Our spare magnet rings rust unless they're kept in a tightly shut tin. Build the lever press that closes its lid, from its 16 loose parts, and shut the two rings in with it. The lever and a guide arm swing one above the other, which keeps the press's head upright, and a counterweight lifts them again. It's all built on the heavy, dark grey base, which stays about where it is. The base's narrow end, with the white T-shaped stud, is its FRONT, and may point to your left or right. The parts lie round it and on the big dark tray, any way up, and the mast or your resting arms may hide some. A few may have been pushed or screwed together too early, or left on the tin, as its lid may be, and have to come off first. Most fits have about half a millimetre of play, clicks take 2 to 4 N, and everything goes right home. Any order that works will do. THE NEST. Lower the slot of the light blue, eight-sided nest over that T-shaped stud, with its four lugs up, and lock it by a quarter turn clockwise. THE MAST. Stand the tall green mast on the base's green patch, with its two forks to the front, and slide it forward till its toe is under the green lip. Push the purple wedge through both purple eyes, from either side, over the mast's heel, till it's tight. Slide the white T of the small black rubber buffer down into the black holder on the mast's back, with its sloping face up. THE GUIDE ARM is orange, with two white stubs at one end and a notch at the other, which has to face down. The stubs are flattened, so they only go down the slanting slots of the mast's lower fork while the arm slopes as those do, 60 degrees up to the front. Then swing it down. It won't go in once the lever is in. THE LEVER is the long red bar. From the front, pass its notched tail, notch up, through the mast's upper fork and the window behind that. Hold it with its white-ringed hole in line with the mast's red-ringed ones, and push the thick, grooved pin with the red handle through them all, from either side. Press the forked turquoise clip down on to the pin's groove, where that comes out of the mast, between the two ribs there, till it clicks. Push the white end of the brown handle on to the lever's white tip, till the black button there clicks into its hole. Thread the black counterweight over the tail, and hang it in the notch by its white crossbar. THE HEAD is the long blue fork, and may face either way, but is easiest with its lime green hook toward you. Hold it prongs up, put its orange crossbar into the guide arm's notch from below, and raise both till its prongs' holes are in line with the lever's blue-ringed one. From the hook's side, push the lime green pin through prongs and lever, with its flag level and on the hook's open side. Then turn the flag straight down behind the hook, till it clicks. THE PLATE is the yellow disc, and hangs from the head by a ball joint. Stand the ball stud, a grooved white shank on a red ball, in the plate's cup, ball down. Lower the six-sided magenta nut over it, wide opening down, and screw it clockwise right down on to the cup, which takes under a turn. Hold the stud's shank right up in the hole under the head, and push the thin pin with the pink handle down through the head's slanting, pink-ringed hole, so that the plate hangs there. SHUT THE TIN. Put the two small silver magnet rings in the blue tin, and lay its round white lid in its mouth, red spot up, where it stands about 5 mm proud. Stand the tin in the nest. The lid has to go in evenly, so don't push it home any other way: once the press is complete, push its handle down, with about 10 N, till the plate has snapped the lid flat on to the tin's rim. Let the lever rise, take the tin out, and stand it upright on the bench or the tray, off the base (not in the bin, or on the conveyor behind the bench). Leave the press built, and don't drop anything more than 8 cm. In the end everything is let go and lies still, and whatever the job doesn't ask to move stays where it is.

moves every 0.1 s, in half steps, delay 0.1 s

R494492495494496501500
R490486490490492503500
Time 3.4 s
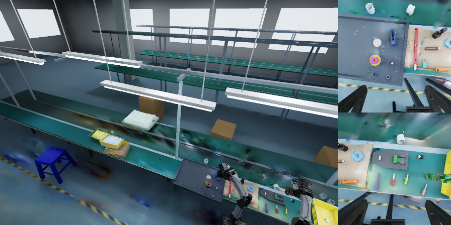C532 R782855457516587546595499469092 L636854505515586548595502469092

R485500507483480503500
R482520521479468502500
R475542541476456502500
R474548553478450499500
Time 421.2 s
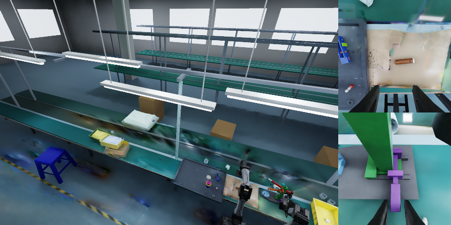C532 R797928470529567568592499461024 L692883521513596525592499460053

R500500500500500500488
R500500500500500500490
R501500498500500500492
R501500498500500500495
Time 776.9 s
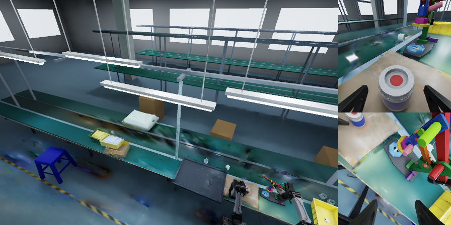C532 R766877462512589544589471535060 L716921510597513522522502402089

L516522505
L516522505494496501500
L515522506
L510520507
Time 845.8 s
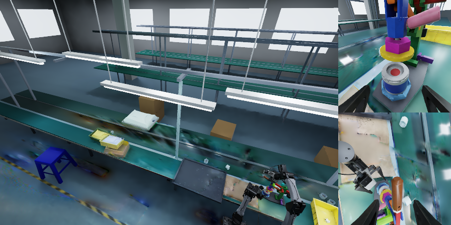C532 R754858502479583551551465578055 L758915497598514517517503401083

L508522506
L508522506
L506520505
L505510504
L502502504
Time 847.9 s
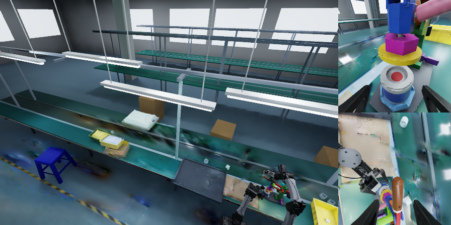C532 R754858501479583551551465579055 L763917498597514517517501402083

L517510500
L518508503
L518508503
L518508503
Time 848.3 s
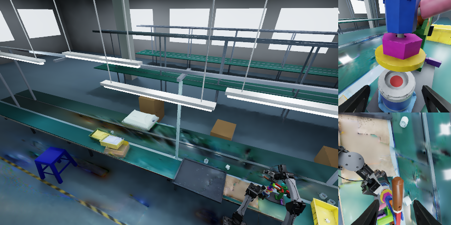C532 R754858501479583551551465579055 L766918499597514517517501402083

L512508501
L512508501
L513508500
L517506500
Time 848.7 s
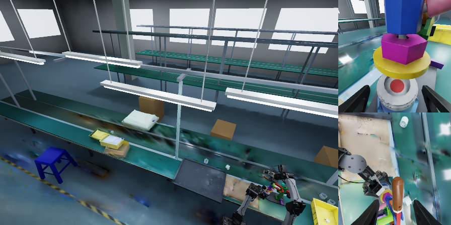C532 R754858501479583551551465579055 L768918499597515518518501402083

L518506499
L513506500
L507506500
L502508501
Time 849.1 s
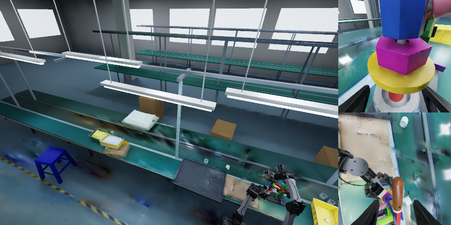C532 R754858501479583551551465579055 L771918499597515517517501402083

L500506500
L500506500
L500504500
hold
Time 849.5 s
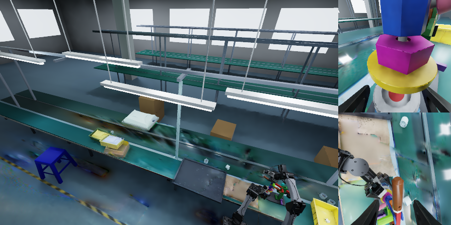C532 R754858501479583551551465579055 L771919499597515518518501402083

hold
hold
hold
hold
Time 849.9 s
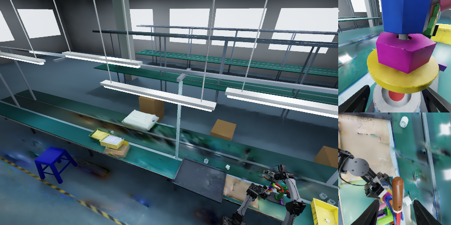C532 R754858501479583551551465579055 L771919499597516518518500402083

L500500500500502500460
L500500500500502500460
L500500500501502498460
L500500500501500498460
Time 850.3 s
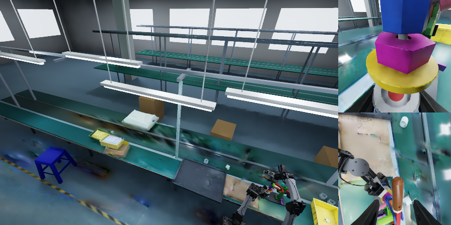C532 R754858501479583551551465579055 L771919499597516517517500402059

L500500500501500498460
L500500500501500498460
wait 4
L500496500
L500494500500502500490
L500490500
L500486500
L499482502
L499478502
L500476500
L500472500
L500466500
L499462502
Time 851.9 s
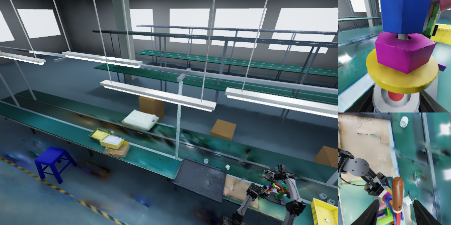C532 R754858501479583551551465579055 L771919499597516517517500402059

L499462502
L500464500
L500464500
L500464500
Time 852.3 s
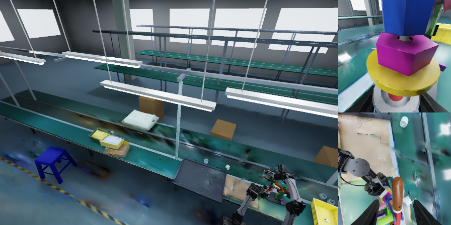C532 R754858501479583551551465579055 L771919499597517517517499402059

L499464502
L500464500
L500464500
L501466498506500495490
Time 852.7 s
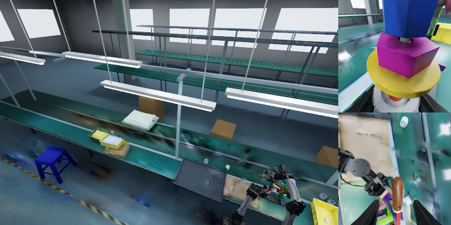C532 R754858501479583551551465579055 L771919499597519517517498402059

L501468498508500493490
L501478498506500495490
L497488500505500496490
L497494500
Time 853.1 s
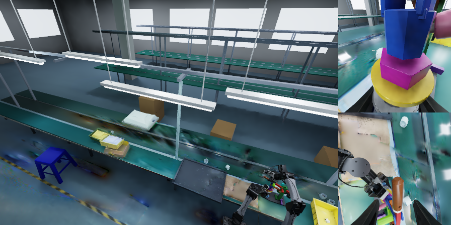C532 R754858501479583551551465579055 L771916500597518517517499402059

L498494499
L500496497
L500496497
L498496499
hold
